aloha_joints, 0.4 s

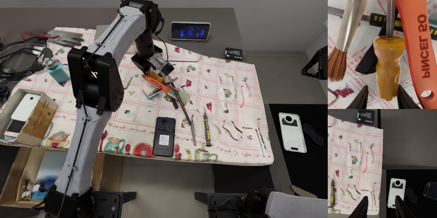R joints -28 88 88 -69 -11 -26, 319 -365 221, 41 1 -91, 0 -100 -1, 41. L joints -17 156 150 -86 4 113, 477 64 20, -4 -6 -100, -75 66 -1, 43. Camera 56 -3 551, 43 2 -90, 2 -100 -1
[-0.305, 2.720, 2.624, -1.493, 0.074, 1.972, 0.45, -0.494, 1.542, 1.544, -1.203, -0.199, -0.461, 0.44]

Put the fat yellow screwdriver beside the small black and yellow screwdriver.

[-0.305, 2.743, 2.654, -1.522, 0.066, 1.963, 0.45, -0.494, 1.542, 1.544, -1.203, -0.199, -0.461, 0.44]
